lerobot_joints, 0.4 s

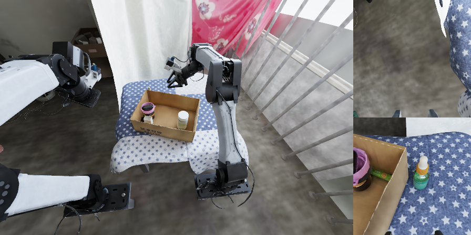R joints 4 144 133 -75 -52 -84, 488 -59 135, -1 79 -61, 100 1 -1, 39. L joints 1 79 66 -50 -15 24, 329 281 192, 43 28 -86, -23 -89 -40, 27. Camera -65 -17 580, 59 -10 -80, -11 -99 4
{"right_j1.pos": 4.2, "right_j2.pos": 143.9, "right_j3.pos": 132.8, "right_j4.pos": -74.6, "right_j5.pos": -52.1, "right_j6.pos": -84.0, "right_grip.pos": 41, "left_j1.pos": 0.9, "left_j2.pos": 79.0, "left_j3.pos": 65.7, "left_j4.pos": -49.9, "left_j5.pos": -15.3, "left_j6.pos": 23.6, "left_grip.pos": 28}

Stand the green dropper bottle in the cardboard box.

{"right_j1.pos": 10.1, "right_j2.pos": 147.8, "right_j3.pos": 132.7, "right_j4.pos": -63.5, "right_j5.pos": -49.7, "right_j6.pos": -73.9, "right_grip.pos": 38, "left_j1.pos": 0.9, "left_j2.pos": 79.0, "left_j3.pos": 65.7, "left_j4.pos": -49.9, "left_j5.pos": -15.3, "left_j6.pos": 23.6, "left_grip.pos": 28}
